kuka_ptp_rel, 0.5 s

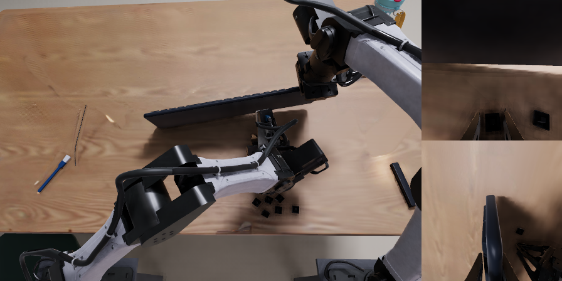R joints 20 110 98 -63 8 102, 410 -187 152, 29 -4 -96, -95 -12 -29, 18. L joints -63 141 98 -25 -53 -63, 353 -87 16, 82 15 -55, 19 -98 1, 25. Camera 1 -1 720, 44 5 -90, 1 -100 -6

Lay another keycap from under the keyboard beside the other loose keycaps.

R: GRIP(13.3)
L: PTP_REL {A1 -0.83, A2 -1.01, A3 -0.09, A4 -1.20, A5 -0.24, A6 -1.20}
L: GRIP(7.3)
